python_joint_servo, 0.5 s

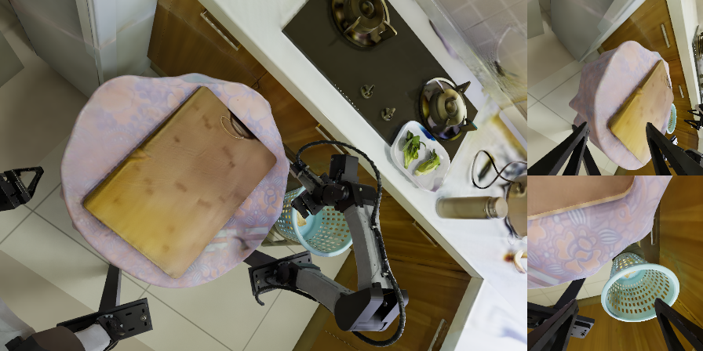R joints -19 85 58 -63 0 -47, 229 -330 90, 0 -1 -100, 46 -89 1, 93. L joints 28 109 91 -63 44 17, 397 331 160, 42 -56 -72, -2 -79 61, 71. Camera 324 150 969, -2 -38 -92, -17 -91 38
right.servo_j([-0.337, 1.482, 1.010, -1.097, 0.004, -0.812])
right.gripper.move(0.093)
left.servo_j([0.489, 1.910, 1.589, -1.101, 0.762, 0.302])
left.gripper.move(0.071)

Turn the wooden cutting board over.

right.servo_j([-0.055, 1.547, 0.974, -1.008, 0.002, -0.678])
left.servo_j([0.522, 2.192, 1.727, -1.082, 1.014, 0.366])
left.gripper.move(0.070)
